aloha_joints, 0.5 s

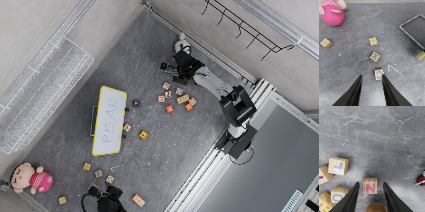R joints -14 112 72 -38 -8 -34, 393 -374 23, 24 8 -97, 34 -94 1, 52. L joints -10 78 37 -8 -7 -7, 348 261 81, 66 0 -76, -1 -100 0, 44. Camera 321 -123 1210, 5 -6 -100, -80 -60 0
[-0.175, 1.367, 0.647, -0.135, -0.119, -0.127, 0.47, -0.244, 1.952, 1.265, -0.658, -0.148, -0.587, 0.55]

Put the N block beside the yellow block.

[-0.175, 1.367, 0.647, -0.135, -0.119, -0.127, 0.47, -0.244, 1.953, 1.246, -0.651, -0.148, -0.579, 0.00]
